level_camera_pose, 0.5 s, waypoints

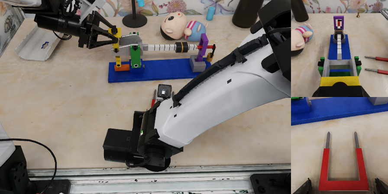R 41 462 307, 13 52 84, 99 0 -15, 87. L -94 329 500, 94 34 7, 7 1 -100, 43. Camera 481, 0 77 63, 100 1 0
R510615327513552584599500485087 L476582375594534507507501400043

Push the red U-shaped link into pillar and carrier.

R511617330513551585599499486086 L476582375594534507507501400028
